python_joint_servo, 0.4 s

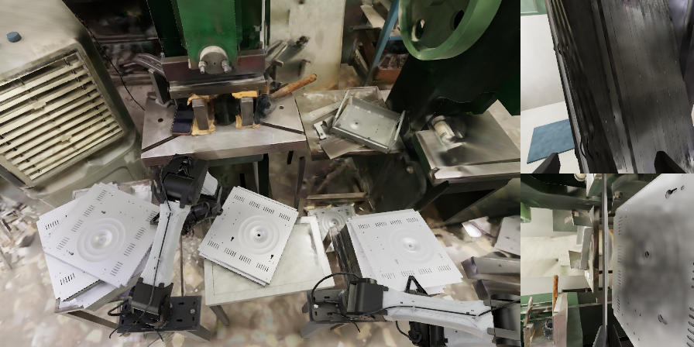R joints -108 152 48 -1 -76 -22, 86 -512 -105, 94 -25 -24, -26 -4 -97, 2. L joints -16 155 82 -71 -58 -54, 287 316 -66, -16 94 -30, -3 -31 -95, 70. Camera -123 0 880, 54 -3 -84, -4 -100 1
right.servo_j([-1.886, 2.650, 0.832, -0.019, -1.323, -0.382])
right.gripper.move(0.002)
left.servo_j([-0.284, 2.711, 1.434, -1.247, -1.020, -0.939])
left.gripper.move(0.070)

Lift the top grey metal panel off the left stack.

right.servo_j([-1.886, 2.687, 0.832, 0.044, -1.265, -0.361])
right.gripper.move(0.015)
left.servo_j([-0.225, 2.660, 1.365, -1.141, -1.113, -0.797])
left.gripper.move(0.045)
